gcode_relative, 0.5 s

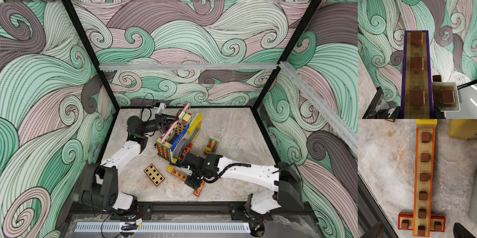R 134 -6 105, 11 25 -96, 89 -46 -2, 74. L 315 71 359, 15 -98 16, -27 11 96, 31. Camera -116 52 876, 65 1 -76, 0 -100 -1

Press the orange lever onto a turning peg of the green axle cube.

T1 G91 G1 X0.9 Y2.2 Z-13.7 A-0.5 B0.3 C-0.2 S75.1
T2 G91 G1 X0.3 Y0.3 Z0.5 A0.0 B0.0 C0.0 S0.0
